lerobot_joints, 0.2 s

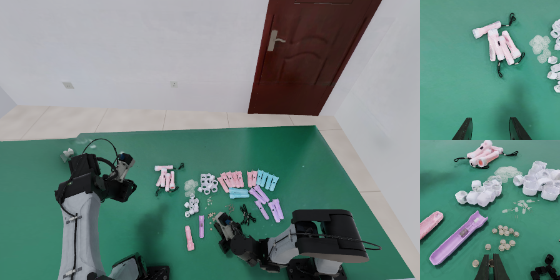R joints 80 104 22 53 35 19, 158 32 31, 69 60 -40, 65 -76 -2, 6. L joints 23 63 62 -63 23 38, 254 347 198, 52 -20 -83, -35 -94 0, 39. Camera -93 70 807, 68 -3 -73, -5 -100 0
{"right_j1.pos": 80.2, "right_j2.pos": 104.4, "right_j3.pos": 22.2, "right_j4.pos": 53.4, "right_j5.pos": 35.2, "right_j6.pos": 19.0, "right_grip.pos": 7, "left_j1.pos": 23.5, "left_j2.pos": 63.3, "left_j3.pos": 62.1, "left_j4.pos": -62.7, "left_j5.pos": 23.0, "left_j6.pos": 38.4, "left_grip.pos": 42}

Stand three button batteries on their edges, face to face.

{"right_j1.pos": 79.9, "right_j2.pos": 99.0, "right_j3.pos": 28.7, "right_j4.pos": 40.6, "right_j5.pos": 35.1, "right_j6.pos": 19.5, "right_grip.pos": 2, "left_j1.pos": 23.5, "left_j2.pos": 63.3, "left_j3.pos": 62.1, "left_j4.pos": -62.7, "left_j5.pos": 23.0, "left_j6.pos": 38.4, "left_grip.pos": 43}
